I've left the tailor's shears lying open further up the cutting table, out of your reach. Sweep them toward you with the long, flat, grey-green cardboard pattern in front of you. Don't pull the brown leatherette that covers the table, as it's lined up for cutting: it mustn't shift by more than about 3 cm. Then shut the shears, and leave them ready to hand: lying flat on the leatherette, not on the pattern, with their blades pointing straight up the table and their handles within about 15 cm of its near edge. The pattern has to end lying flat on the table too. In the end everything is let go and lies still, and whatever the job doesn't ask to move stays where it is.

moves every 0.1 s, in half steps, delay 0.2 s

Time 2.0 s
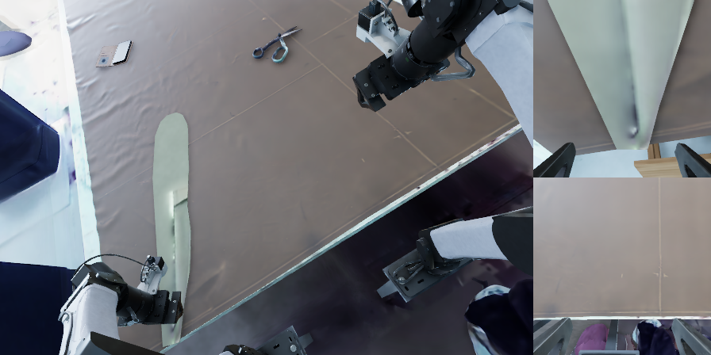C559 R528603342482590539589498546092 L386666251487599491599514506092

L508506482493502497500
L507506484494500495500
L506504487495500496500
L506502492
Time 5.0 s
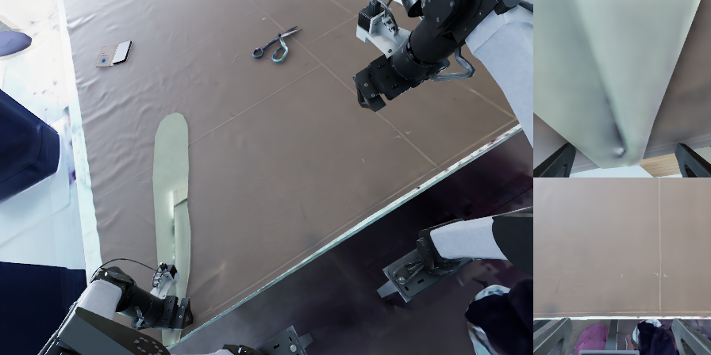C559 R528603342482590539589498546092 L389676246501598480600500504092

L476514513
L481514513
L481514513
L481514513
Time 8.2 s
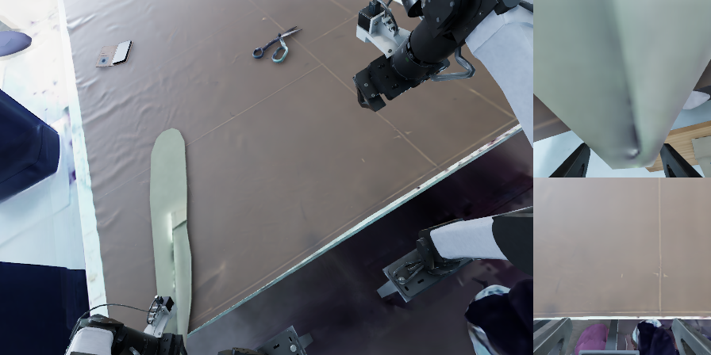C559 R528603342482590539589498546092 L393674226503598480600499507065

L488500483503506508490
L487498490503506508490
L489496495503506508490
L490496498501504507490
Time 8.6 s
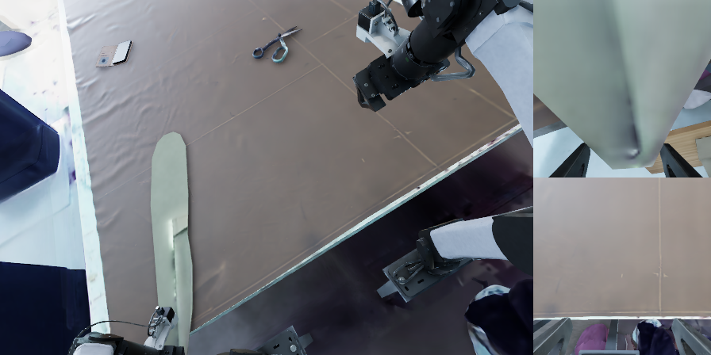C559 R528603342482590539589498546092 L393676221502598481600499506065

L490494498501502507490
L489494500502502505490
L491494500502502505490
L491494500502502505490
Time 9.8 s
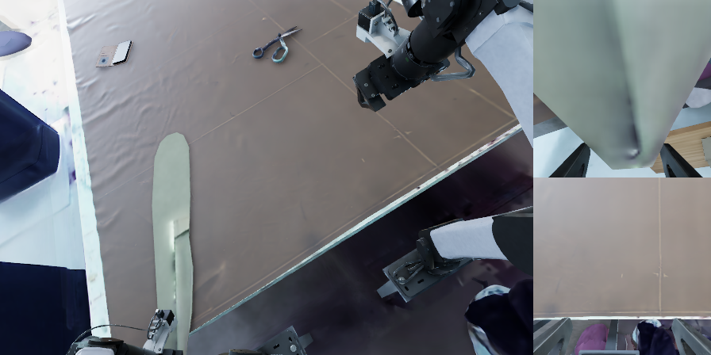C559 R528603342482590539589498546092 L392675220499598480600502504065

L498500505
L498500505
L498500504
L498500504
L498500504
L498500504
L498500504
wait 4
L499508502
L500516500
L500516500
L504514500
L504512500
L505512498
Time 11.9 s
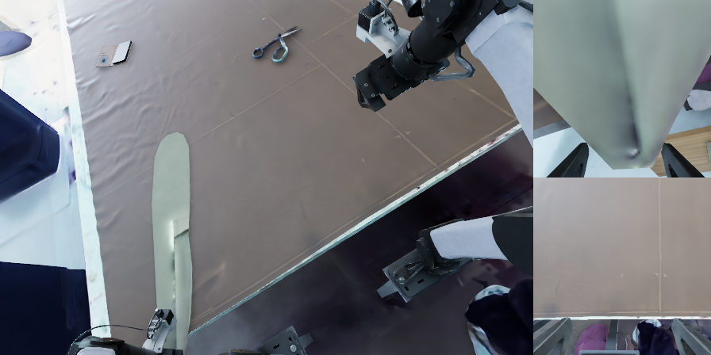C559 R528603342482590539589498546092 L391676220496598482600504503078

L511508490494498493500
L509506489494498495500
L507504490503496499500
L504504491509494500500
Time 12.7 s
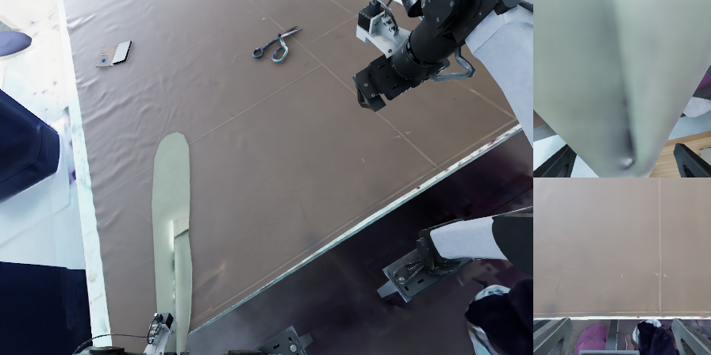C559 R528603342482590539589498546092 L393678218500599489599501510090

L492502518526502505500
L491500516517504506500
L493498515510504502460
L495498511507504503460
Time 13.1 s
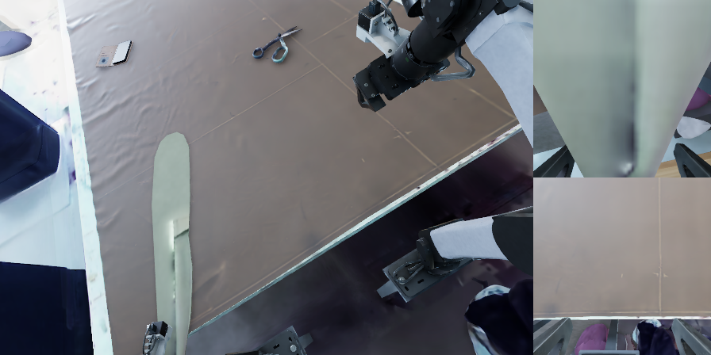C559 R528603342482590539589498546092 L393680218499600503599500516090

L497498507505504502460
L497498507506502501460
L497498507504502500460
L497498507504502502460
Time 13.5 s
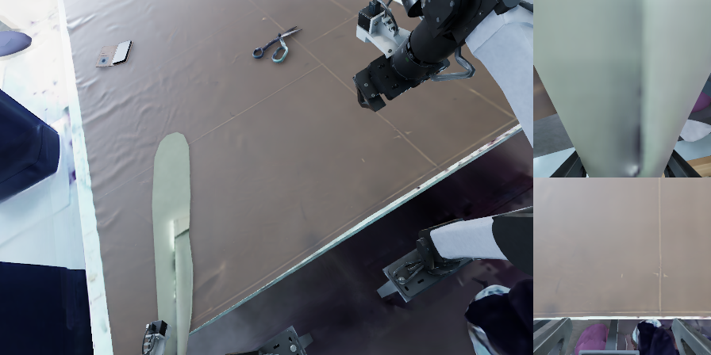C559 R528603342482590539589498546092 L393680219499600505599501515064

L497498507
L497498507
L497498507
L498498505
L499498506
L499498506
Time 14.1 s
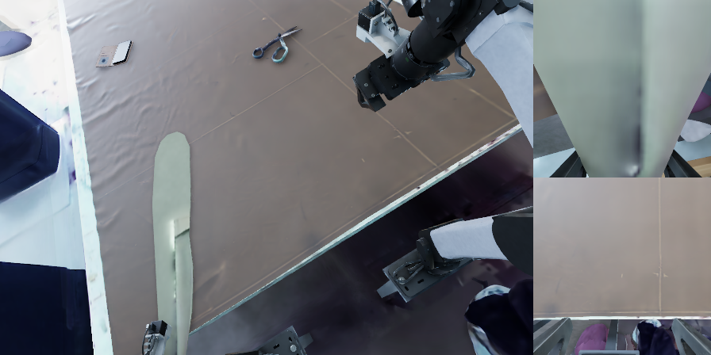C559 R528603342482590539589498546092 L392680219498600505599501515064

L499498506
L500498504
L500498504
L500498504
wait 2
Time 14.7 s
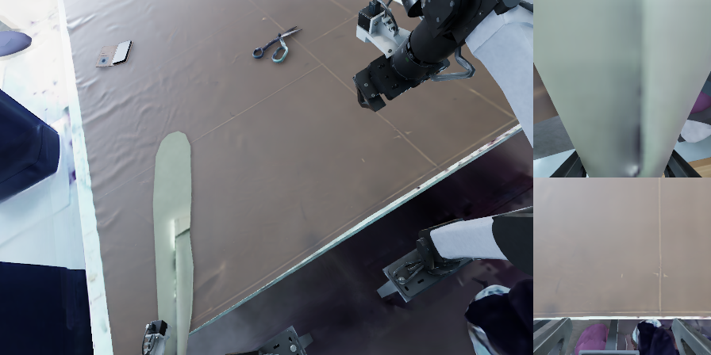C559 R528603342482590539589498546092 L392680219498600506599501514064

hold
L500492500
L501484503
L502466510503500499490
L504446515
L508430541502500501490
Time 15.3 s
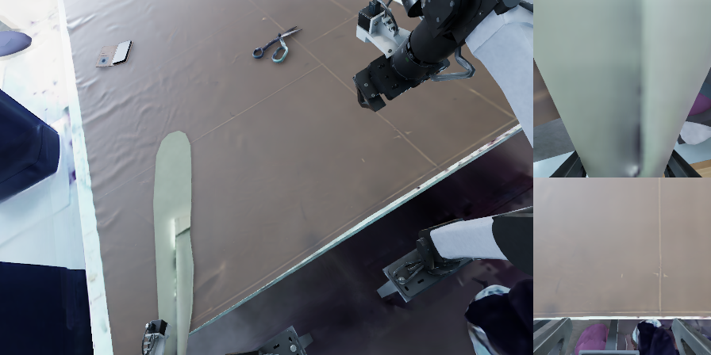C559 R528603342482590539589498546092 L392680220498600507599501514064

L513424567504500502490
L528436603507500499490
L536448619511498496490
L538460631511494496490
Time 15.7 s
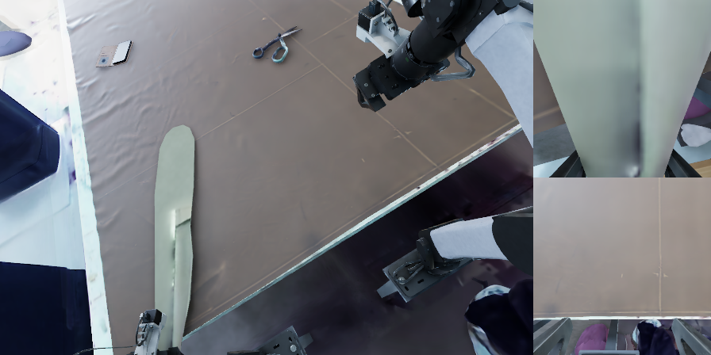C559 R528603342482590539589498546092 L393671228496599510599503511064

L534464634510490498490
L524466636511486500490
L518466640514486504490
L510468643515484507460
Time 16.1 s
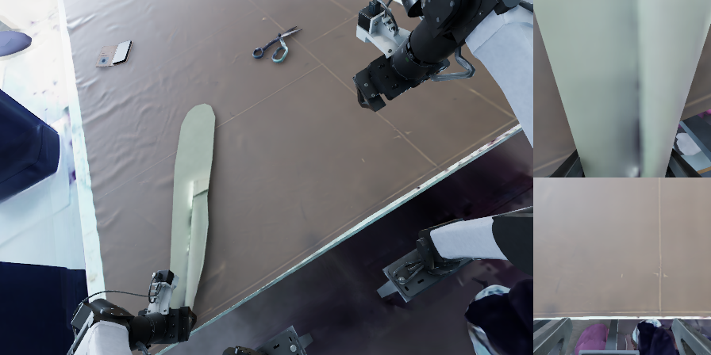C559 R528603342482590539589498546092 L401667251501599516600499505063

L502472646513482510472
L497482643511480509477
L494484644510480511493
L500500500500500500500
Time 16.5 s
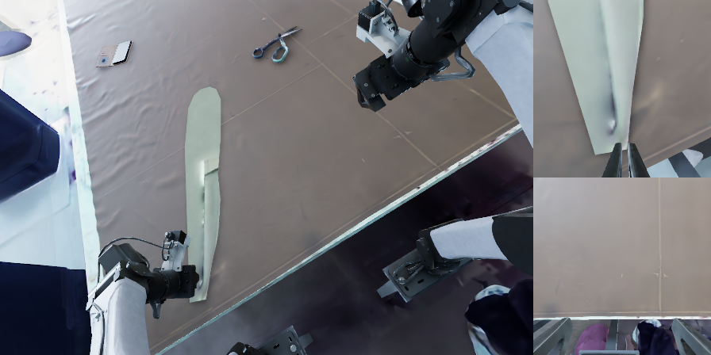C559 R528603342482590539589498546092 L409663274505597525600495502004

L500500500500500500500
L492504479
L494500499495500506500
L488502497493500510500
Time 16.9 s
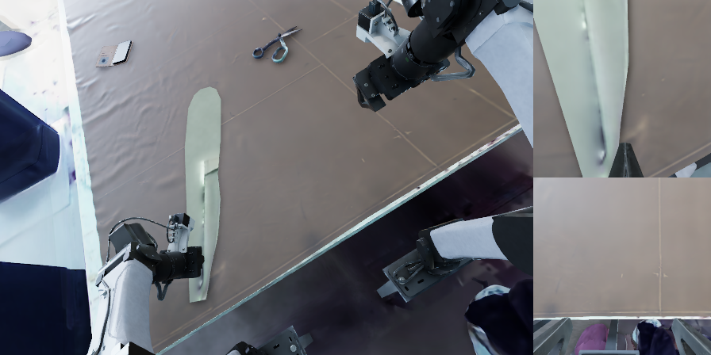C559 R528603342482590539589498546092 L412662283509595530600490502000

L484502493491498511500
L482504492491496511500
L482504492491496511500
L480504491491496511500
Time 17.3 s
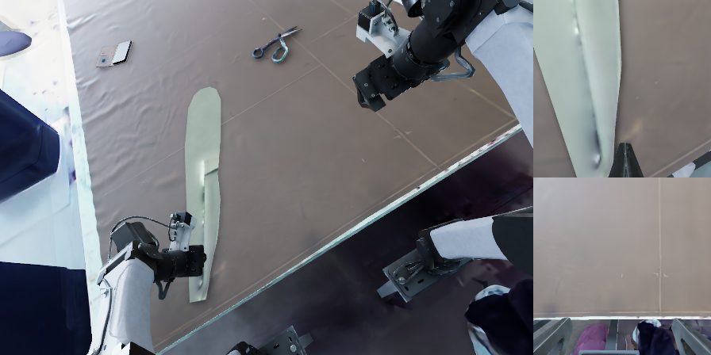C559 R528603342482590539589498546092 L413662284510594531599489500000

L480502491491496511500
L482502492493496510500
L487502494494498508500
L491502496496498505500
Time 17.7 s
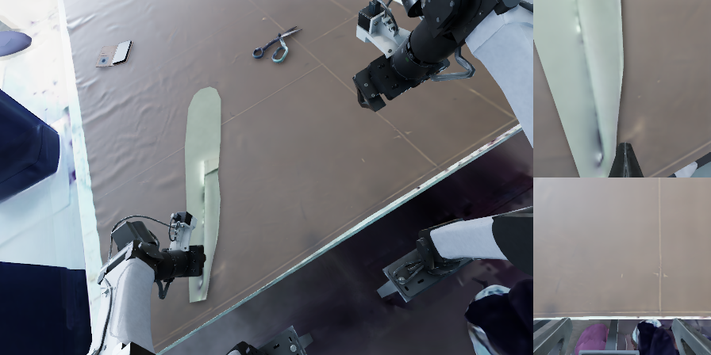C559 R528603342482590539589498546092 L413662283508595530600491500000

L495500498
L497500501
hold
hold
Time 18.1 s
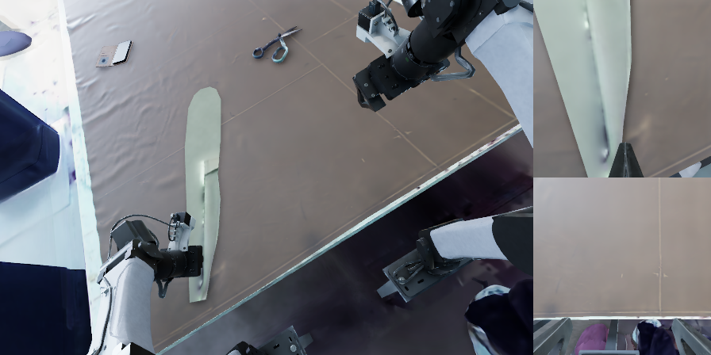C559 R528603342482590539589498546092 L411662283505596528600495501000

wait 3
L499500497498500499514
L497500497494500499509
L492500490486502502529
L488502483476502505521
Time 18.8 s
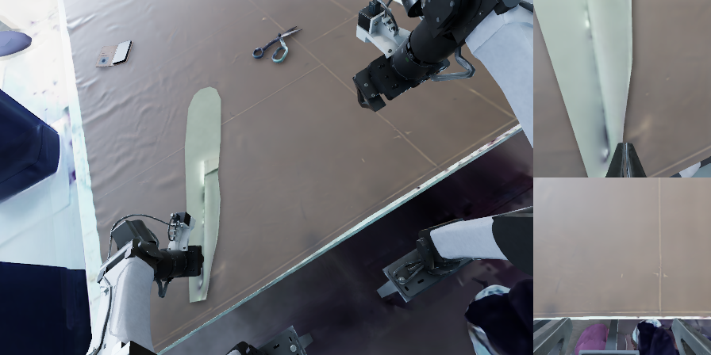C559 R528603342482590539589498546092 L411662283505596527600494502007

L481506474465504509540
L478510466456504511529
L474516455448506514536
L472522450443506514522
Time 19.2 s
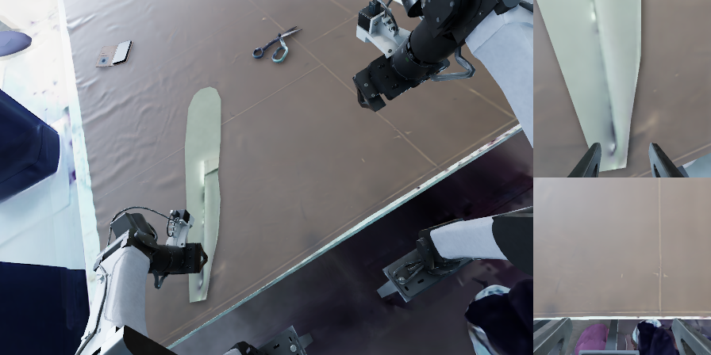C559 R528603342482590539589498546092 L408662282503598517600497501052

L475524447448506514520
L476524450450506513510
L483518455460504511507
L485514465469504510500
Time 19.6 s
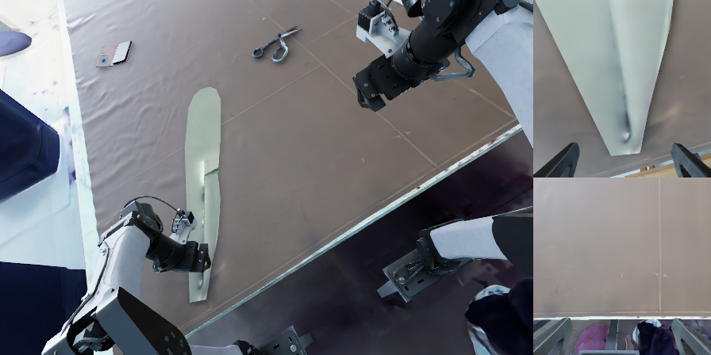C559 R528603342482590539589498546092 L404665279497600494600503498087

L492506470480502506500
L495500476485502504500
L500500480488502501500
L501500483491500500500
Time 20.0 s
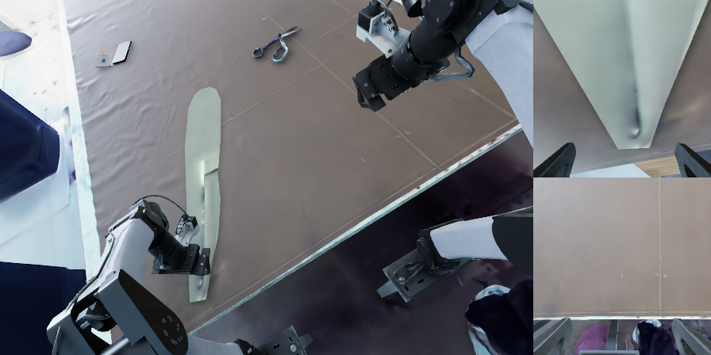C559 R528603342482590539589498546092 L402668276493598483600506496092

L504500482491500500500
L503500484491500500500
L505502485492500499500
L505502489
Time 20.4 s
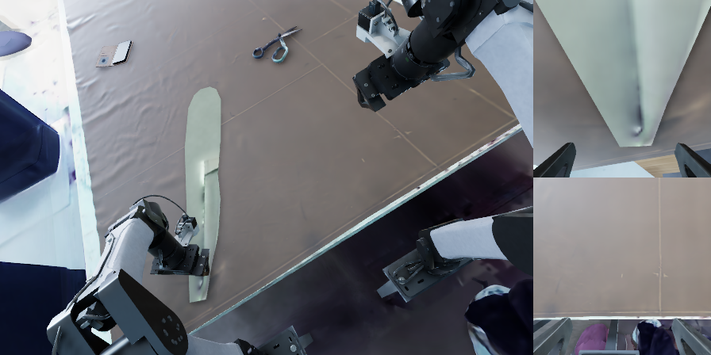C559 R528603342482590539589498546092 L401667275492598481600507495092

L503502493
L502500496
hold
hold
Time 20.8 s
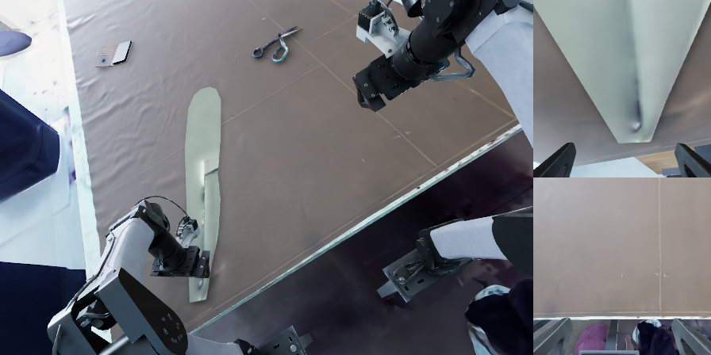C559 R528603342482590539589498546092 L402667274492597478600507495092

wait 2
L500506500
L501510503503502499500
L501520503504502495500
L502530505505502494500
L501538507507502494500
L502544510508502493500
L500540511511502496500
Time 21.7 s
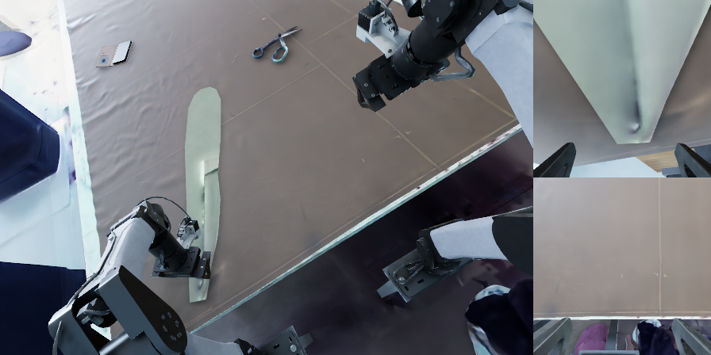C559 R528603342482590539589498546092 L402669273493597477600506495092

L498536514511502496500
L499534513511502496500
L498532514511502496500
L501528512511502496500
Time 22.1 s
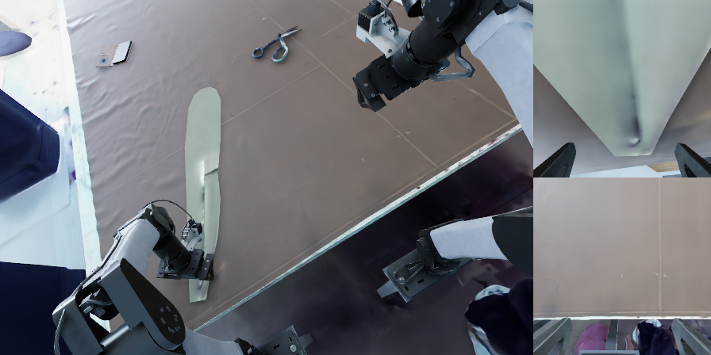C559 R528603342482590539589498546092 L402673273494597476600505495092

L501524512511502496500
L501518512511502496500
L501516512511502496500
L502516510511502496500
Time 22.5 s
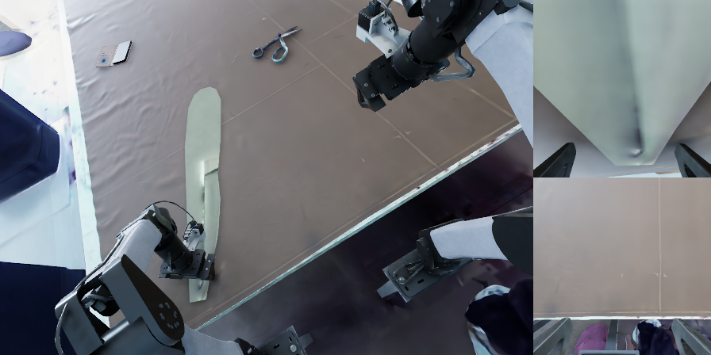C559 R528603342482590539589498546092 L402675273494597476600505495092

L503516508509502495500
L503514508509502495500
L503514508509500495500
L504514506508500497500
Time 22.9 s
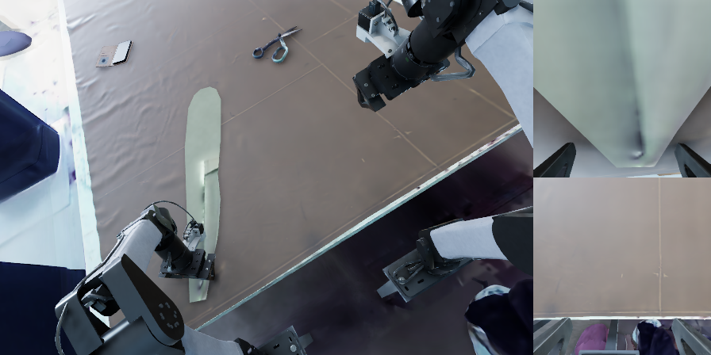C559 R528603342482590539589498546092 L402675274494597477600505494092

L504512506508498497500
L504512506508498497500
L504512506507498494500
L504512506506496492500
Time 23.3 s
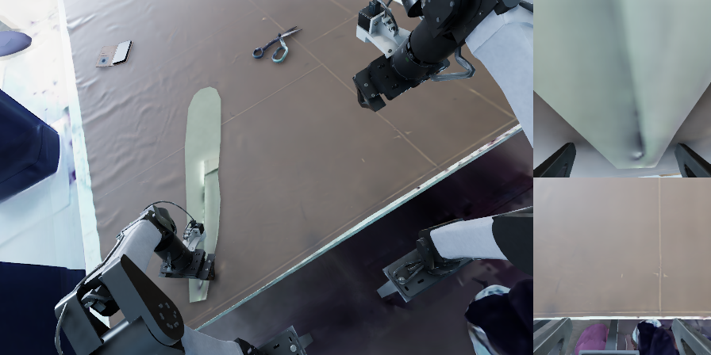C559 R528603342482590539589498546092 L402676274494597477600504493092

L504512506506496492460
L504512506505496494460
L498510505503498497460
L498510505503498497460
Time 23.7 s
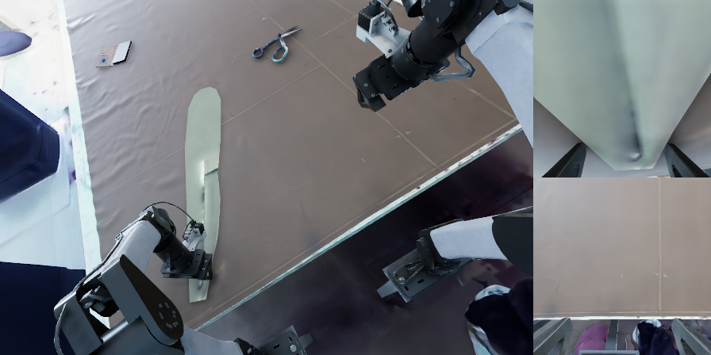C559 R528603342482590539589498546092 L402676274496598478600502493071

L498510505503498497460
L498510505503498497460
L498510505
L498510505
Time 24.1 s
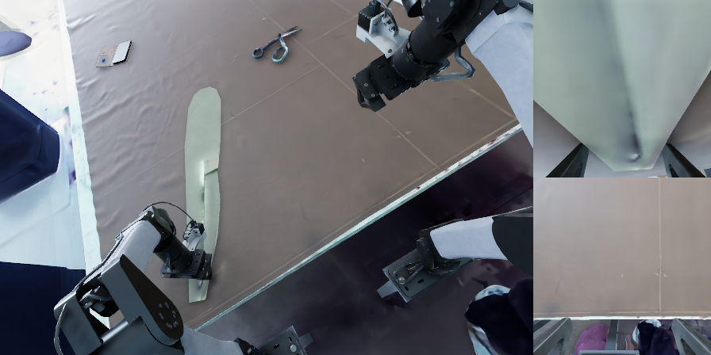C559 R528603342482590539589498546092 L402676274497598478600502493068

L498510505
L498510505
L498510505
L498510505
L498510505
L498510505
L498508505
L498506504
L499500502
L498494499503500499490
L498486490
L497480481
L494476464
L494472451502502501490
L491472441
L488472440
L485476436503504503490
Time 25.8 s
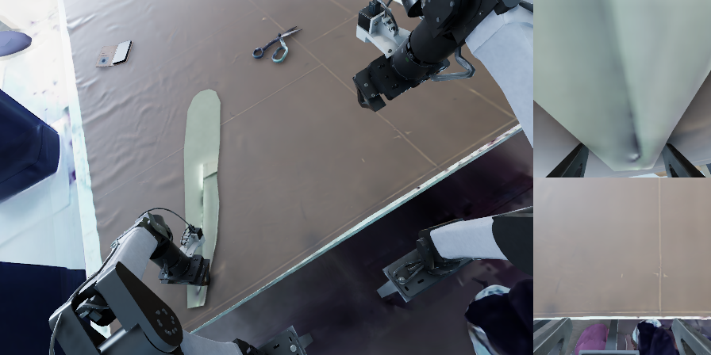C559 R528603342482590539589498546092 L402675269498598478600501493068

L483478435503506503490
L479480434502506505490
L477480435504508506490
L477482435503508508490
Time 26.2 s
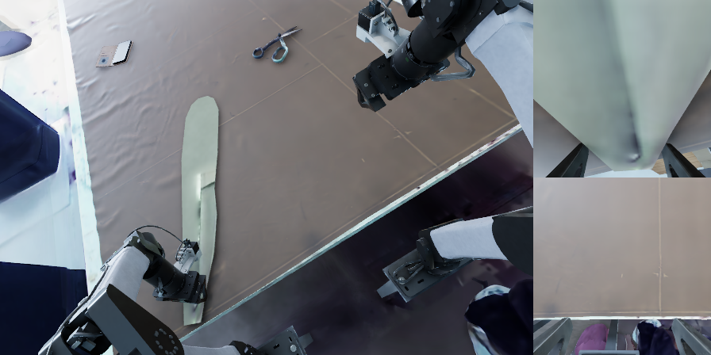C559 R528603342482590539589498546092 L401675259500598479600499493068

L474482436503508508490
L473484438503508508490
L472484439502510510490
L473486438502510510490
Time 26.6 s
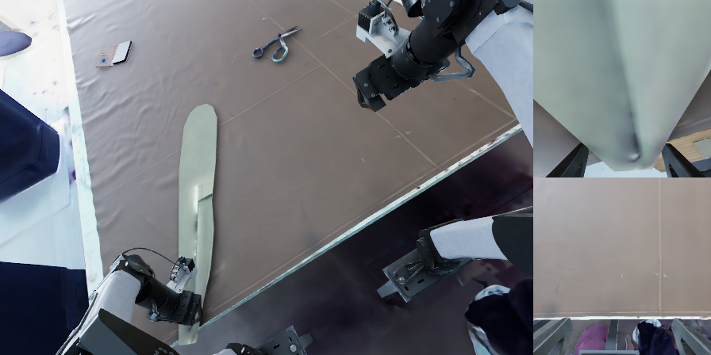C559 R528603342482590539589498546092 L400674248501598479600497492068

L473484438502510510490
L471486437502510510490
L471486439502510510490
L472488441502510510490
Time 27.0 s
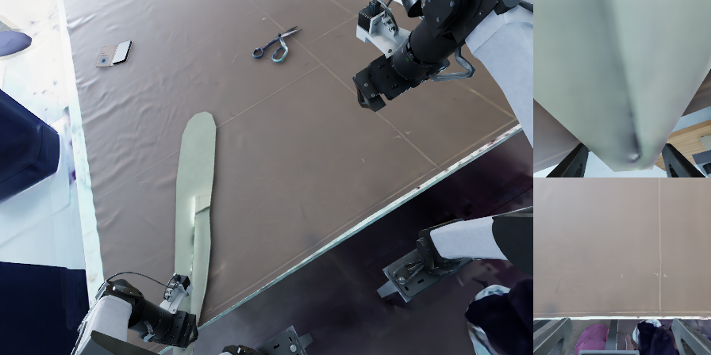C559 R528603342482590539589498546092 L398674238501598479600497491068

L474490445502510510490
L476494450501510512490
L477496454501510512490
L478498462502510510490
